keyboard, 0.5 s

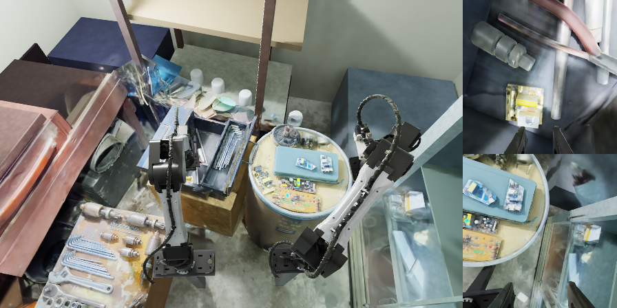R 373 698 385, 20 89 42, 97 -24 6, 47. L -196 1048 576, -2 100 8, 99 0 16, 25. Camera 1135, -1 85 53, 100 1 0

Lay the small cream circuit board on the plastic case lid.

L> a1 f1 e1 x1
